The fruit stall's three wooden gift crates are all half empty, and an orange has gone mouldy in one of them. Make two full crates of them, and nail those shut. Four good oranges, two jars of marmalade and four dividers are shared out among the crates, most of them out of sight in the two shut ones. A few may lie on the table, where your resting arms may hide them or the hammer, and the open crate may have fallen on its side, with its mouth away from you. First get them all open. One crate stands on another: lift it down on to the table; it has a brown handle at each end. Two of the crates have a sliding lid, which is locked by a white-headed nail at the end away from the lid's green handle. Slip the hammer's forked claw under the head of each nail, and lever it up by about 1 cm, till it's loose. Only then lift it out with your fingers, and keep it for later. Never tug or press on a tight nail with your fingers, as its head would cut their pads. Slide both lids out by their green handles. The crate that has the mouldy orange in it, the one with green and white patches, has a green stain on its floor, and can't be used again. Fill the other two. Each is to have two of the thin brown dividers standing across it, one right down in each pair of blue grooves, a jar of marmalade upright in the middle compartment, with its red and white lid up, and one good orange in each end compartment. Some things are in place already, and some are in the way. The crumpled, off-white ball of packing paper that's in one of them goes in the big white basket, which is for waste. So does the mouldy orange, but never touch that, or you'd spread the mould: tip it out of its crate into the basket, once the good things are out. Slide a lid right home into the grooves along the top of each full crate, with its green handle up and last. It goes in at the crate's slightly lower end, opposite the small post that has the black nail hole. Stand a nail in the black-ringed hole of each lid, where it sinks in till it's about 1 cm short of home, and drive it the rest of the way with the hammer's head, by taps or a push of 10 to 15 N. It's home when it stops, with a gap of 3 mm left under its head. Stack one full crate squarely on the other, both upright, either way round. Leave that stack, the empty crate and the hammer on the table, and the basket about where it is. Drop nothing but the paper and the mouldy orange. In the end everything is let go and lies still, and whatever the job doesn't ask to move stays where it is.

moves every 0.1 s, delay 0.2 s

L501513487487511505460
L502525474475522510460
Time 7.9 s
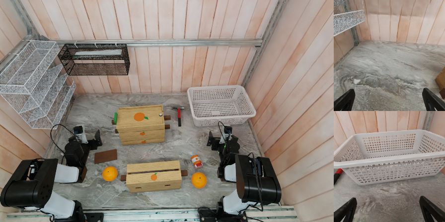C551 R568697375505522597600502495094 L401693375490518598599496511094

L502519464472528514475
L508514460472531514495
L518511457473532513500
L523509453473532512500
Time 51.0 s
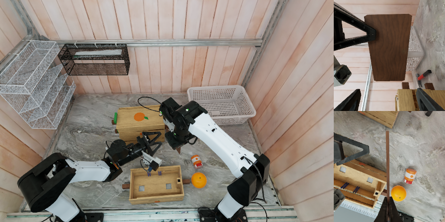C551 R511667341493598516586498551003 L495673351587500550501600499077

hold
L480494511497494502500
L460487523495488504500
R493504483500503500498 L445475531496484504500
R486509466499507500498 L443472533495483503500
R480509452500508501498 L446475533494483503500
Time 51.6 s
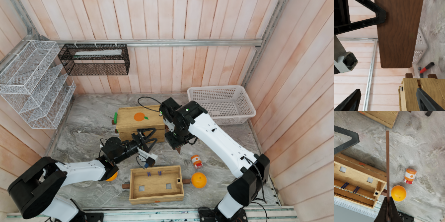C551 R511668340493599515586498551003 L484665357581499559501600501077

R478506451501509502498 L447474534495483503500
R477505455503510503498 L445472536496483502500
R475507457503510503498 L442471536497482501500
R476516460503509502498 L440479538499482500500
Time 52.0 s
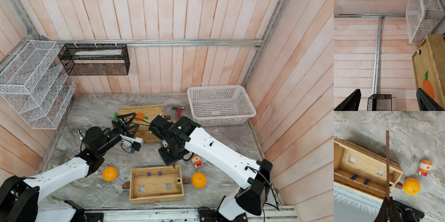C551 R504671321492599513586500552003 L464653368567498574501600501077

R478523462502508502498 L438485538500481500500
R487528475502508501498 L439504537499482500500
R493528486503507501498 L441519538497482500500
R496520497504507501498 L456529532496487500500
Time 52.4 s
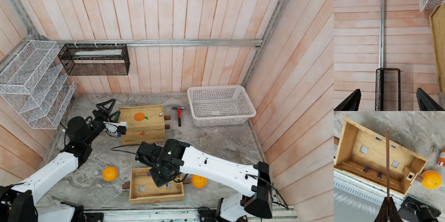C551 R497679306493599513586500552003 L442647379548496588501600504077

R497513502504506501498 L468528524497490500500
R496504504504504502498 L482520515499494500500
R497501505504503501498 L487517511499496500500
R499499505503502501498 L492511508499497500500
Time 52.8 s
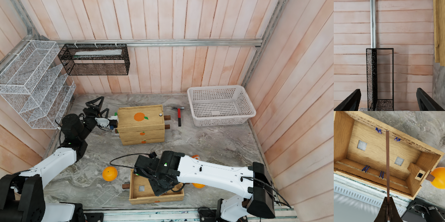C551 R497685304493599513588499548003 L429655387537500593500600500077

R500499504503502500498 L495509506
R500499503503502500498 L498507504
R501499503503502500498 L498508504
R501499503 L498509504
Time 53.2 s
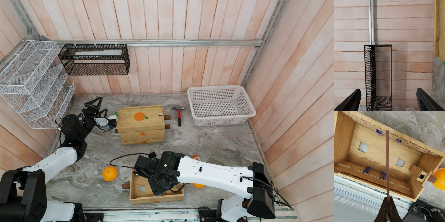C551 R497685304493599514588500547003 L428656388536499593500600501077

R501499502 L499509504
L499509503
L499506503
L499503501
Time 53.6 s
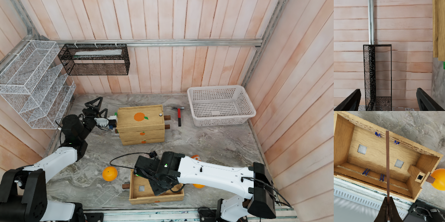C551 R497685305493598517589499546003 L427657389536501593500600499077

hold
hold
hold
R499503501
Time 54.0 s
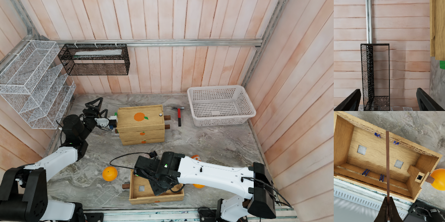C551 R497685305493598517589499546003 L427658389535501594500600499077

R497506502
R498514502499501501498
R499519502499502500498
R500517501
R497513500500508501498
R495511501500513502498
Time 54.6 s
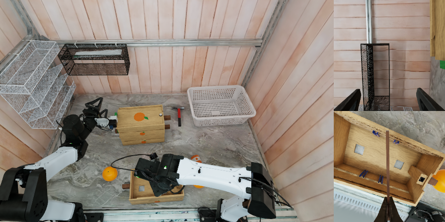C551 R497689305494598517589498545003 L427658389535501594500600499077

R496511501500514501498
R495511500499517500498
R494511499499520499498
R495511500499517498498
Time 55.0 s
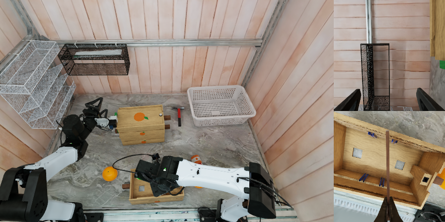C551 R496691305493598518594500534003 L427658389535501594500600499077

R494509500499517498498
R493507500500518499498
R492506500500515499498
R493504500500510499498
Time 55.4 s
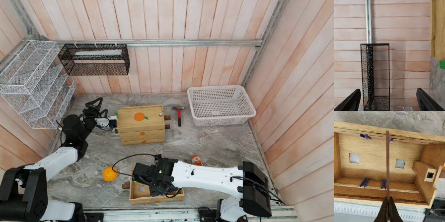C551 R495694304498598518598499518003 L427658389535501594500600499077

R495502500499506499498
R496500500499503500498
R496500500
R496501500
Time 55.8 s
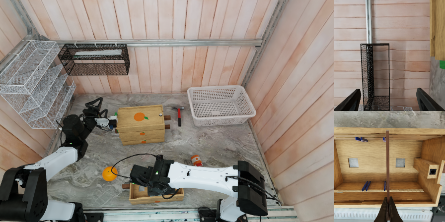C551 R495695304499598519600499510003 L427658389535501594500600499077

R497501500
hold
hold
hold
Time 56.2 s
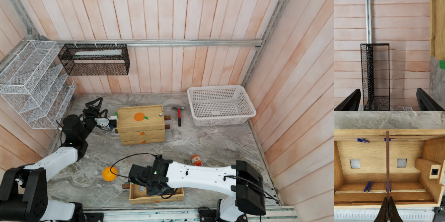C551 R494695305500598519600499509003 L427658389535501594500600499077

hold
R500502500
R500505500
R499507500
R499509499
R499509499
R500509499
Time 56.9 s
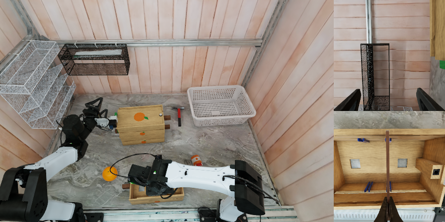C551 R493695305500598518600499509003 L427658389535501594500600499077

R503509500
R506508500
R506509500
R505509500
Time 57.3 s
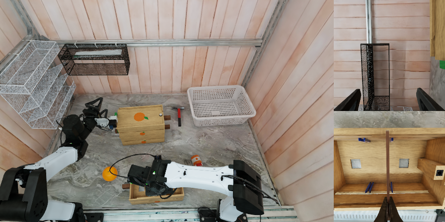C551 R493696305499598518600499509003 L427658389535501594500600499077

R504515500
R503520499
R503520499
R503523498
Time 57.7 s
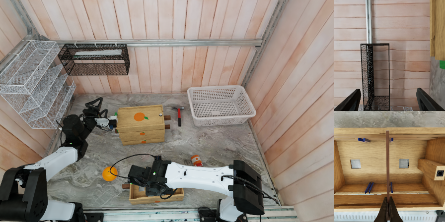C551 R493697305499598519600499509003 L427658389535501594500600499077

R503527499
R503530498
R503533498499500497498
R503536498498500497498
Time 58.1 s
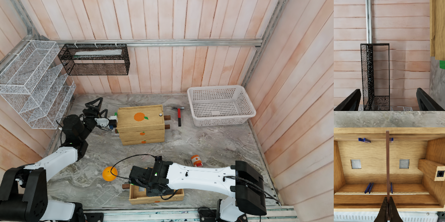C551 R493697304497598520600501509003 L427658389535501594500600499077

R503536499498500496498
R502537499498500496498
R502538498498500496498
R502536498498500497498
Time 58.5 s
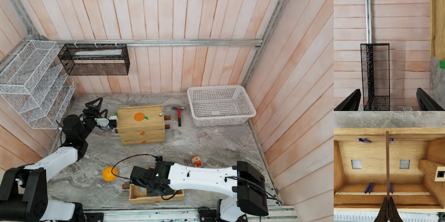C551 R493697305496598520600502509003 L427658389535501594500600499077

R502535499498500497498
R501535499498500496498
R501535498498500496498
R501535498498500496498
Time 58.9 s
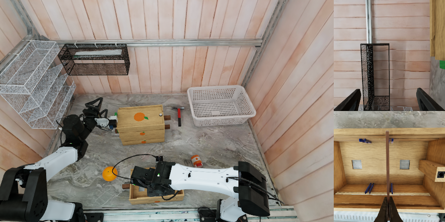C551 R493697305495598520600503509003 L427658389535501594500600499077

R502535498498500496498
R501535499498500496498
R501535499498500496498
R502535499498500496498
R501535498498500496498
R501535498498500496498
R501535499498500496498
R502535499498500496498
R500500500500500500498
hold
R501501500
R501502501
R501502501
R501502500
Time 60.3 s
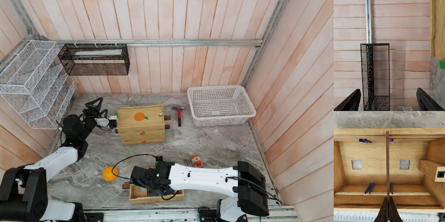C551 R493697305496598520600502509003 L427658389535501594500600499077

R501502500
R501502500
R503499500499500498498
R505497499499500497498
R504496499498500496498
R503495500498500496498
R502495500498500497498
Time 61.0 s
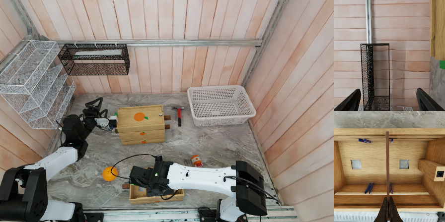C551 R493696305498598520600500509003 L427658389535501594500600499077

R503497500
R504498500
R504498500
R503498500
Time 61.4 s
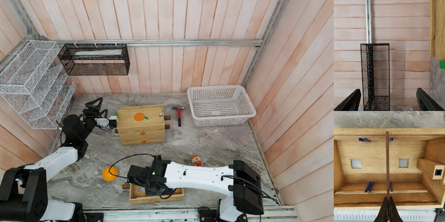C551 R493696304500598518600498509003 L427658389535501594500600499077

R503498500
R502498500
hold
hold
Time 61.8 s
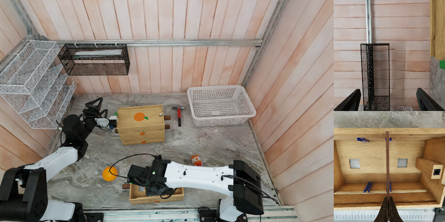C551 R493696305501598518600498509003 L427658389535501594500600499077

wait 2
R500501500500500500498
R499503500500500499498
R499504500
R499505501500500498498
R499507501499500497498
R498508501499500496498
R499509501499500497498
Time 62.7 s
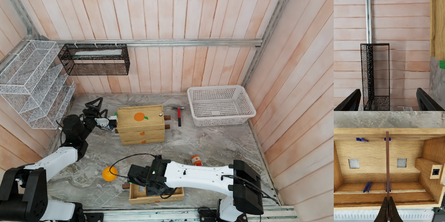C551 R493696305502598518600497509003 L427658389535501594500600499077

R499509501
R500511500501500500498
R501516500501500501498
R502520500501500502498
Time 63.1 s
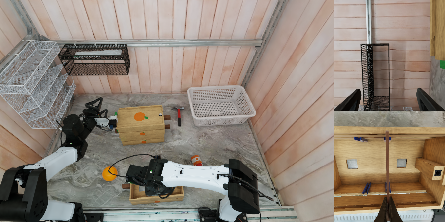C551 R493697305504599517599495509003 L427658389535501594500600499077

R503522500502500503498
R502517500502500503498
R503517500
R501514501
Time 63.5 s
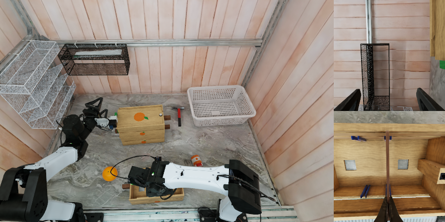C551 R494701305501598518600497509003 L427658389535501594500600499077

R501513501
R501513500
R502511500
R502511500
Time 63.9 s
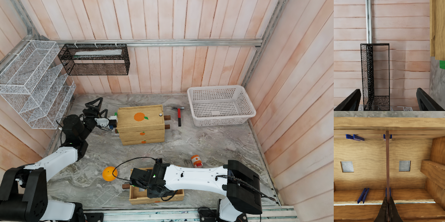C551 R494704305500598518600498509003 L427658389535501594500600499077

R502511500
R502510500
R502509500
R502508500
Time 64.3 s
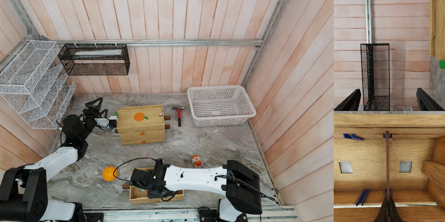C551 R494705304500598518600499509003 L427658389535501594500600499077

R503508500
R502507500
R502505500
R502503501
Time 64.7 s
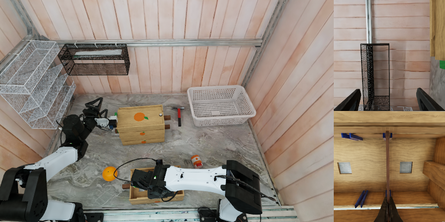C551 R494706304499598518600499509003 L427658389535501594500600499077

R503502501
R503502501
R502502500
R502502500
R502501501
R502502501
R502501501
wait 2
R501501500500500499514
R501501500500500499511
R500501500500500500507
R498498498
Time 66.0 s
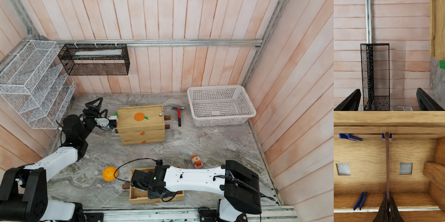C551 R495708305501598520600497509013 L427658389535501594500600499077

R498497497
R498497497
R505482494497497498500
R511466492496495495500
R514446495494487494540
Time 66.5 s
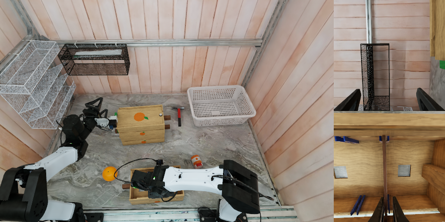C551 R495708305502598520600496509013 L427658389535501594500600499077

R516432500494479495540
R532434508494473496540
R548443513493469495534
R564461517493467495524
